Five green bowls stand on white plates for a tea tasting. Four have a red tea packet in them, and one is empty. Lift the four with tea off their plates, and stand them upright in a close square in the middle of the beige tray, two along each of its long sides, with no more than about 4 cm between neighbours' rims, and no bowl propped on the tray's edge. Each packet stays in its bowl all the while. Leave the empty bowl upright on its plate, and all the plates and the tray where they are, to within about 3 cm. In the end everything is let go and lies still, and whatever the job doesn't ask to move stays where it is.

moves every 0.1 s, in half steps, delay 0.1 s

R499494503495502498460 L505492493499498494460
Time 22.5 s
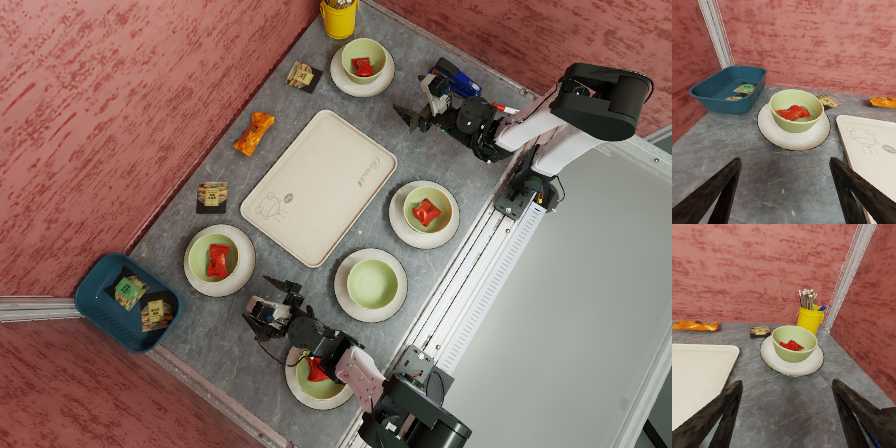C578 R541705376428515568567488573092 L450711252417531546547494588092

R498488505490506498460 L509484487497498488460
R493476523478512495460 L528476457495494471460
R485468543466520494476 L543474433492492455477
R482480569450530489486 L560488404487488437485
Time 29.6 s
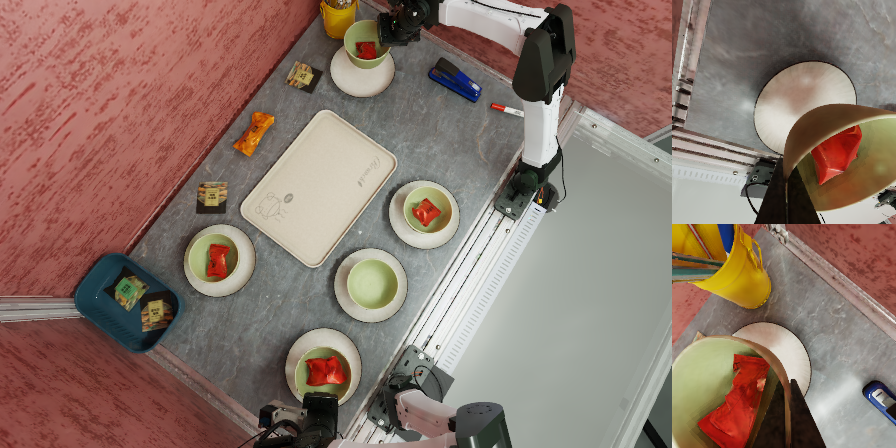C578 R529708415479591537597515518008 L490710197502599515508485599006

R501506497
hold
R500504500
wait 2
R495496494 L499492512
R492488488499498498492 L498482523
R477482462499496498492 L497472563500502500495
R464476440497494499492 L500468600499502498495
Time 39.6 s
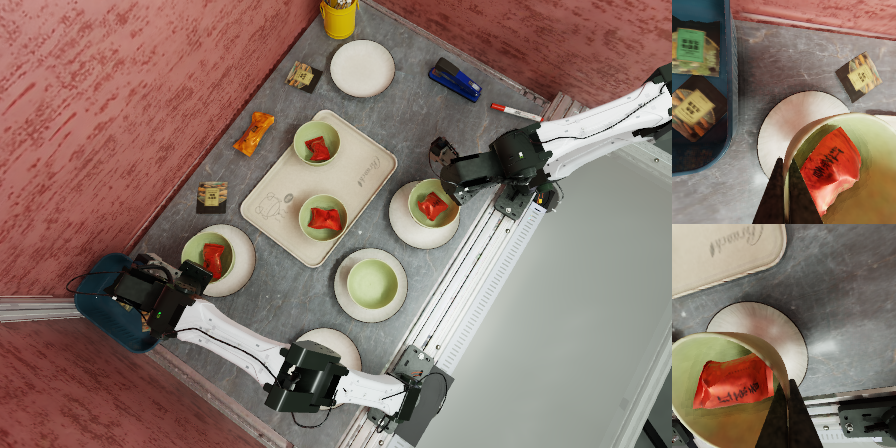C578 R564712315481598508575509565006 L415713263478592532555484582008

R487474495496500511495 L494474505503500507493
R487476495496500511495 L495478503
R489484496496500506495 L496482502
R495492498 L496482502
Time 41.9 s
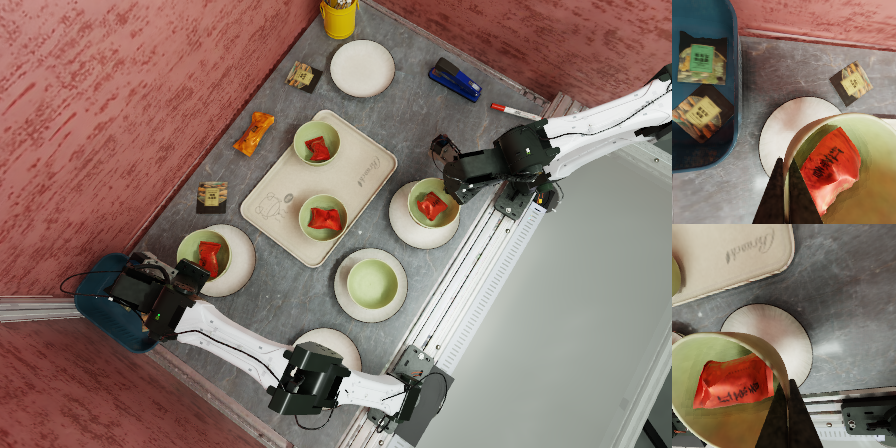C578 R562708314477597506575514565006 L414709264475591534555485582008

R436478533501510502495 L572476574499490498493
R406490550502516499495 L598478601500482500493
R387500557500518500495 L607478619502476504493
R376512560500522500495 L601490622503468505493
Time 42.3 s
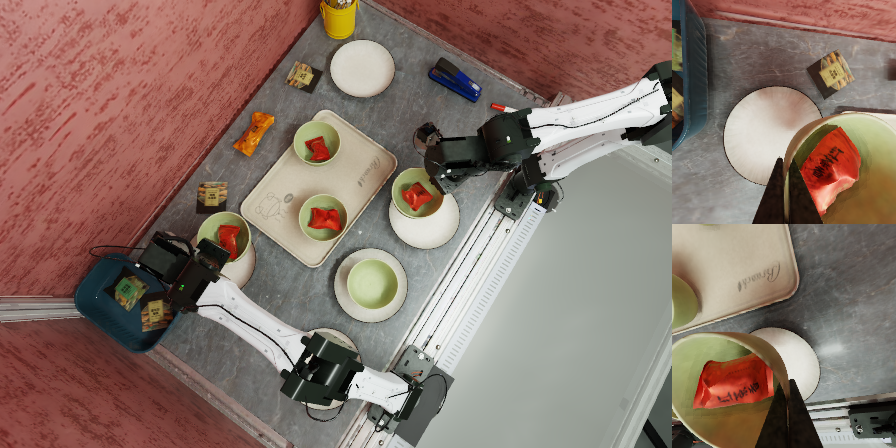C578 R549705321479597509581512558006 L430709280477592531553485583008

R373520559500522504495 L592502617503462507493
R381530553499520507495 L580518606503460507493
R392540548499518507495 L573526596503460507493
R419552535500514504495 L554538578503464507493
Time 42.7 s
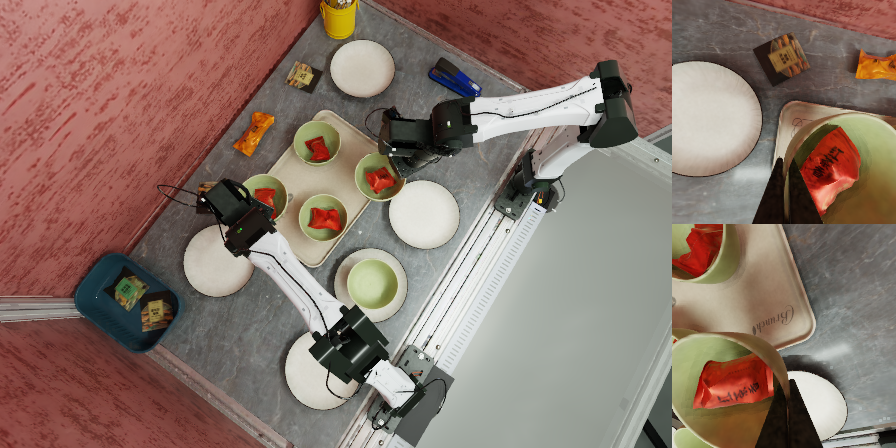C578 R530710330481598511587511548006 L450711300474592529545485588008

R439562525500512504495 L539558566503468505493
R466560512500508504495 L510584535500474504493
R479554508499506507495 L492604511495480503493
R490542507499504507495 L476594492493484503493
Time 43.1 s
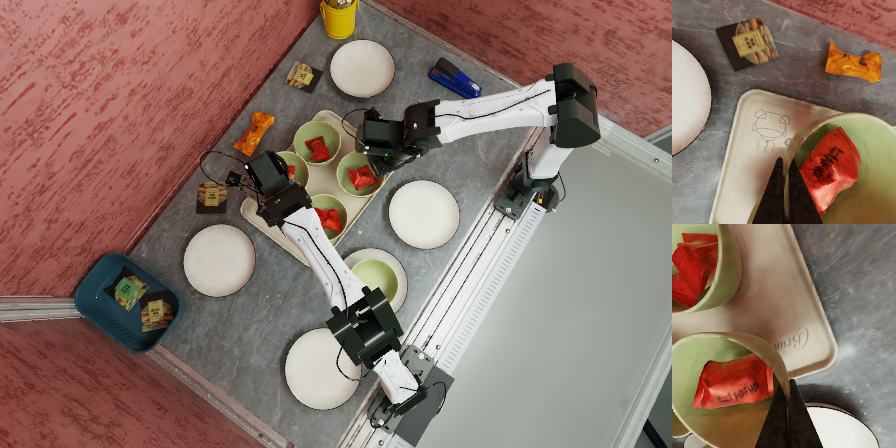C578 R522719333481597512588512546006 L459717310471591529538483591008

R498538505500504504495 L471570494495488504493
R500528504 L470542499499490507493
R501520502 L471526501499492507493
R504518503 L474526497498494505493
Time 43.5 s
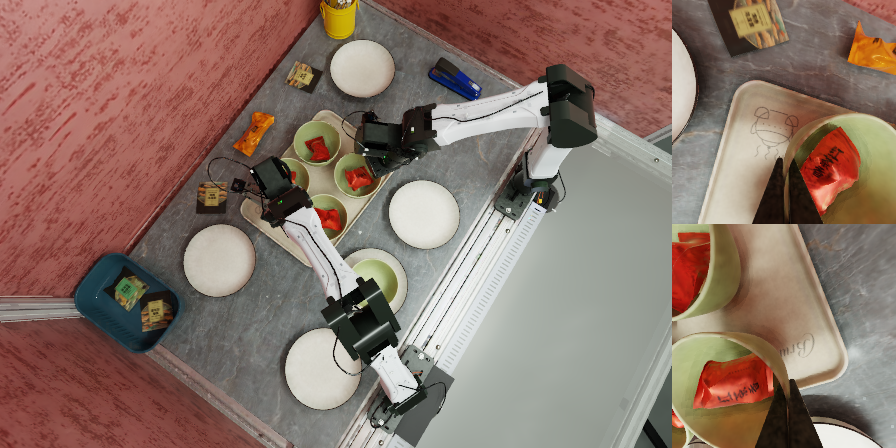C578 R521722333479597512588514545006 L458722310470591528535484592008

R505516502 L479528493495494504493
R507516501 L479528493495494503493
R510518502 L480530492495494503493
R508516503 L482526491495494503493
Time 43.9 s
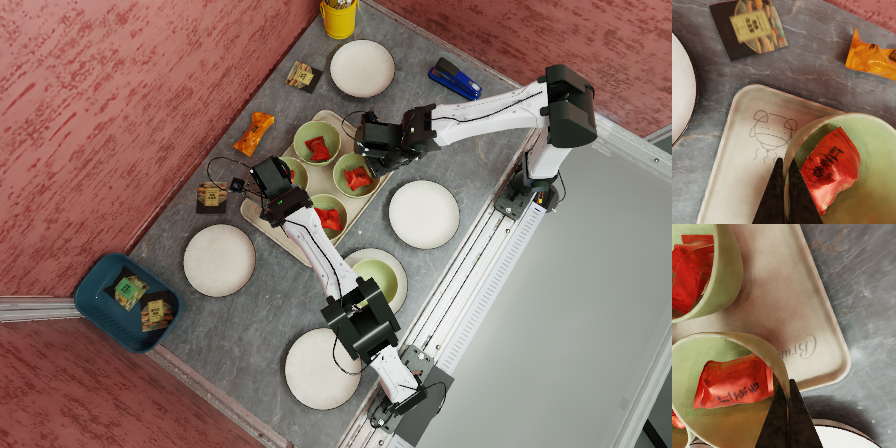C578 R521723333478597512588514545006 L458723310469591527535484592008

R505510502 L485516492
L489504496
L495498498
hold
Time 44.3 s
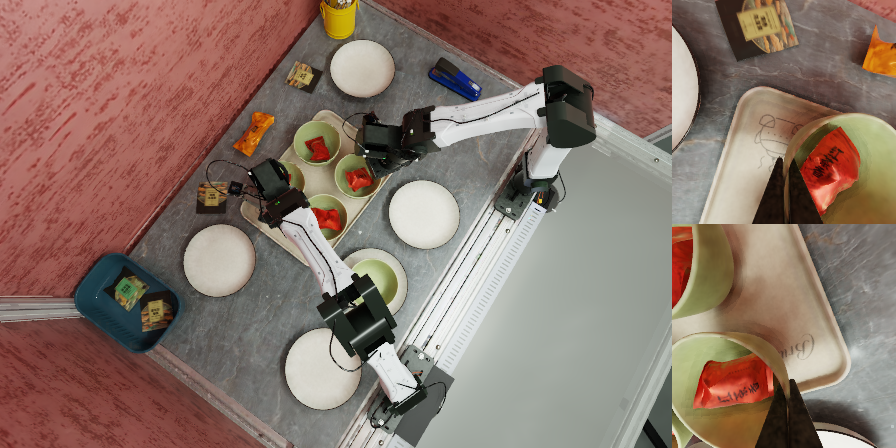C578 R522724333479597512589514544006 L455725309467591525533486594008

hold
hold
R501498502500500500518 L503500501500502500516
R500496500500500500518 L503498501500502500516
R503484501499500498514 L502486499499502498514
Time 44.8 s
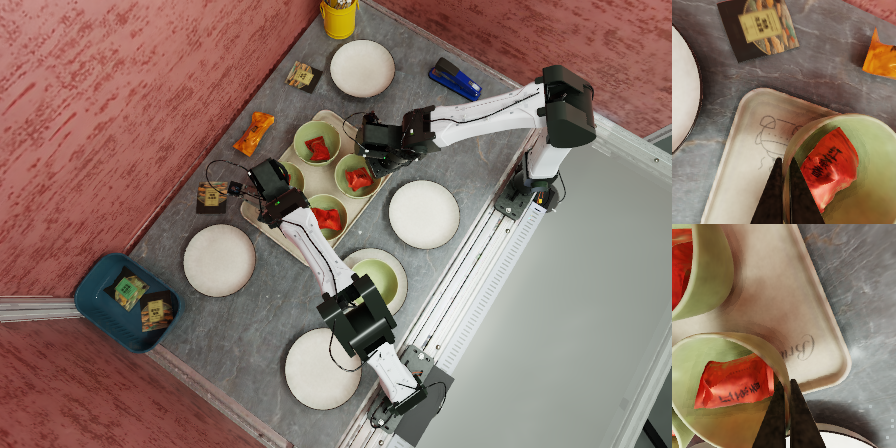C578 R521724334478597512589515544022 L455725310466591526533485593022

R509472500 L505474491
R515432504 L502436486
R521392506 L502402477
R533370504499500498507 L509384464496502497507
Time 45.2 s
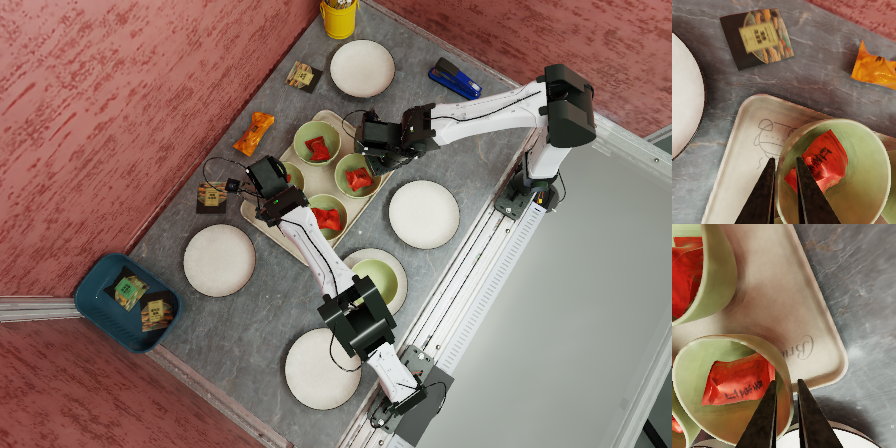C578 R521721334479597512589514543022 L454721310466590526532485593023

R549368501499498498507 L519378453496502495507
R570402497499498494505 L535398439495504494500
R581436494499496489500 L540418436495504494500
R571462495500496487500 L538446441493504495500
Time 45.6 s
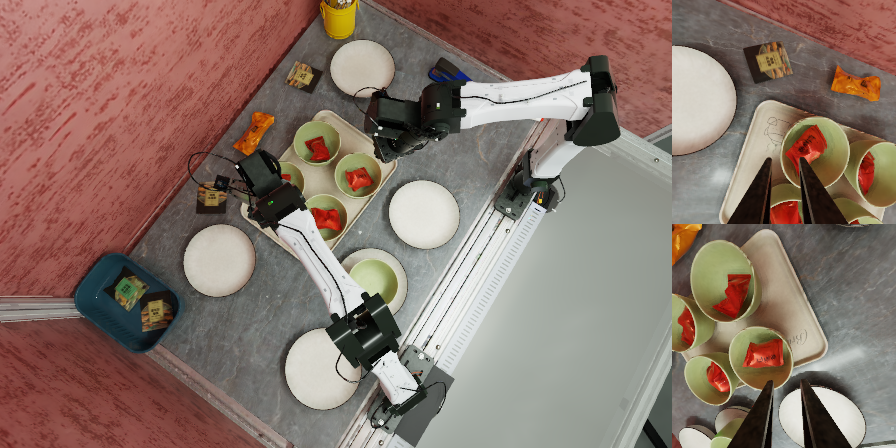C578 R526701335474596513589518542029 L454703306465589528531483594029

R557476494498496487500 L535470452490506494500
R542490495498496487500 L526490467490506494500
R534496497499496489500 L521500474490506494500
R527496496500496491500 L520500477493506495500
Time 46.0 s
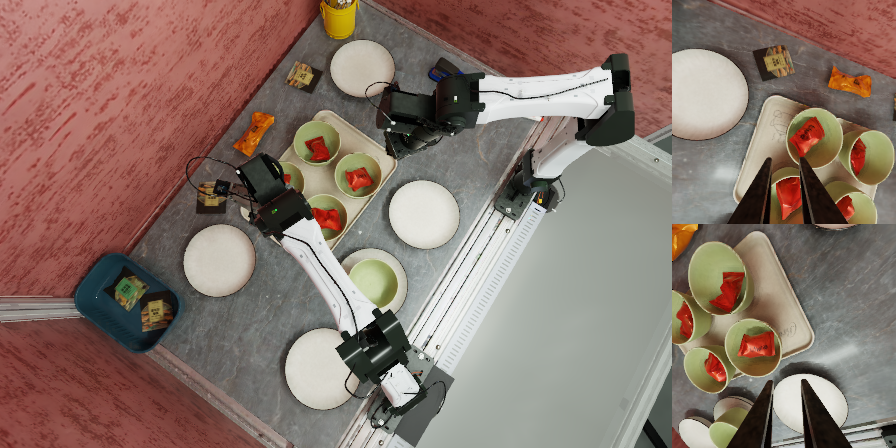C578 R530698335477596512589516542029 L456699302465590527531484594029

R522494496499496494500 L516498479493504495500
R521494497500496496500 L517496481494504496500
R521494497500496496500 L515492481496504495500
R518494496 L513490485496504497500
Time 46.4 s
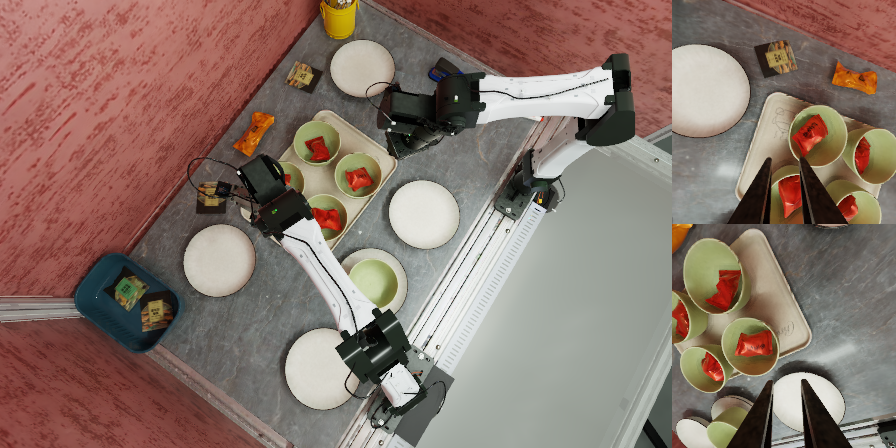C578 R531698335478597512589515542029 L457700301466591525531485594029

R512498497 L510492488
R507502497 L505496493
R504504498 L503502496
L500504500
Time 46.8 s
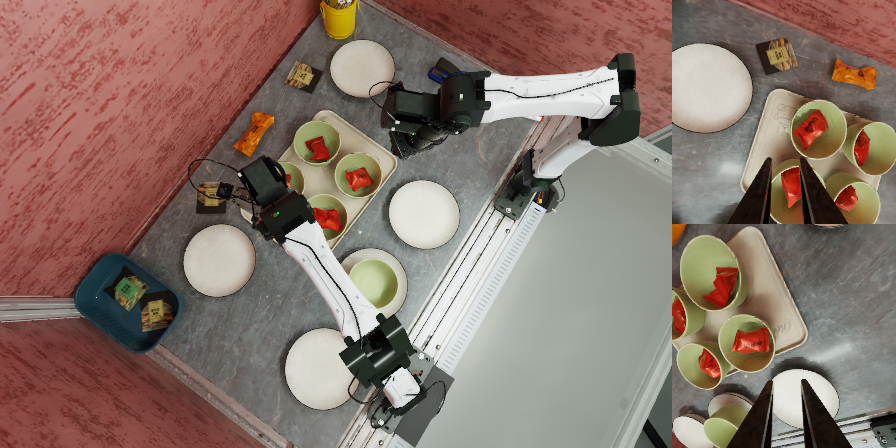C578 R533697335479597512589514543029 L459699300467591525533486593029

L498504501
L498504501
L498504501
L499504503
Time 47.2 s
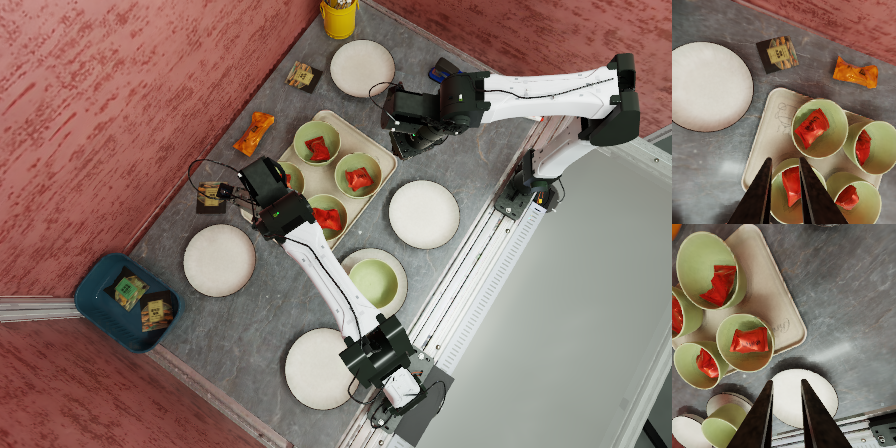C578 R533698335479597512589513544029 L459699299468591525533486593029

L499502503
L499502503
hold
hold
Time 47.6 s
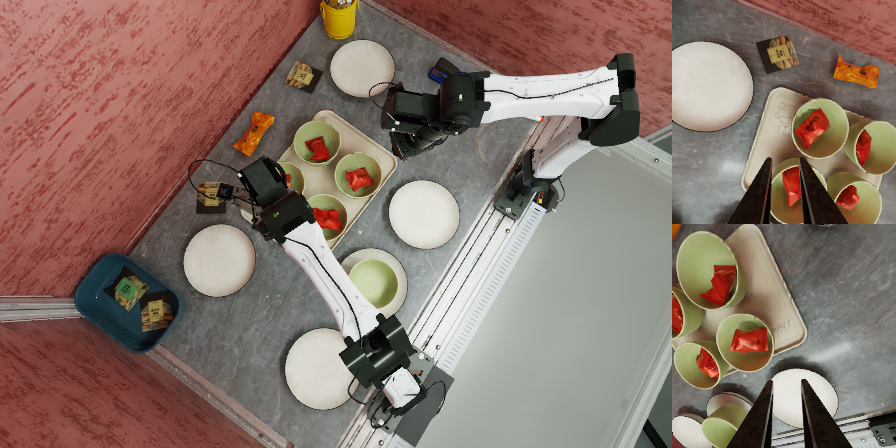C578 R533698335479597512589513544029 L459699299468591525533486593029

hold
hold
hold
hold
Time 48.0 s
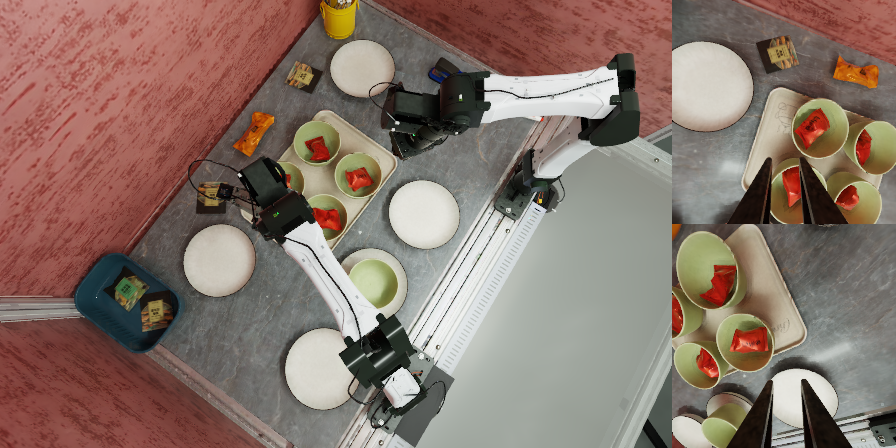C578 R533698335479597512589513544029 L459699299468591525533486593029

hold
hold
hold
hold
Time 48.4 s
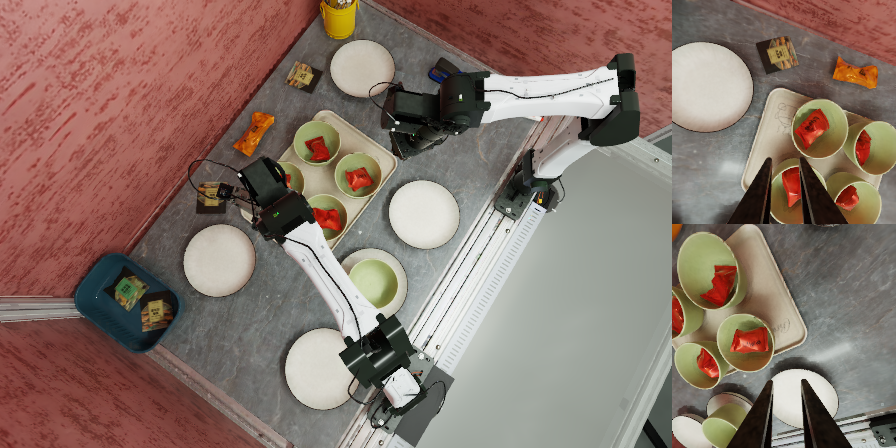C578 R533698335479597512589514544029 L459699299467591525533486593029

done
